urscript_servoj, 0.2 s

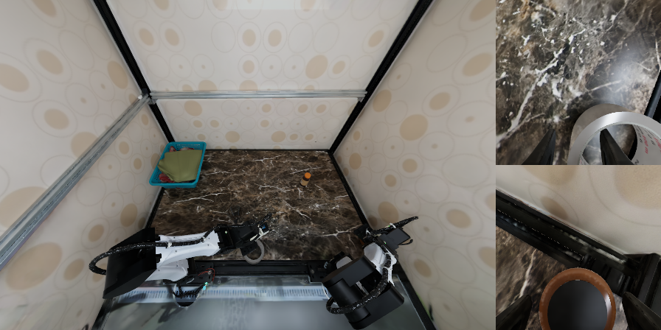R joints -62 50 16 -15 -1 -1, 118 -517 51, 31 -56 -77, -87 -49 0, 90. L joints -66 77 32 -15 0 0, 119 32 44, 20 -46 -87, -92 -40 0, 43. Camera -59 62 798, 64 -1 -77, -1 -100 1
servoj([-1.0740, 0.8778, 0.2707, -0.2648, -0.0096, -0.0105]) # right
rq_move(11) # right
servoj([-1.1509, 1.3404, 0.5617, -0.2656, 0.0066, 0.0065]) # left
rq_move(138) # left

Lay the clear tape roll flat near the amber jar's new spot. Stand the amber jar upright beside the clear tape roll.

servoj([-1.0595, 0.9225, 0.2136, -0.1571, 0.0093, 0.0041]) # right
rq_move(14) # right
servoj([-1.1546, 1.3582, 0.5215, -0.2296, 0.0050, 0.0027]) # left
rq_move(140) # left
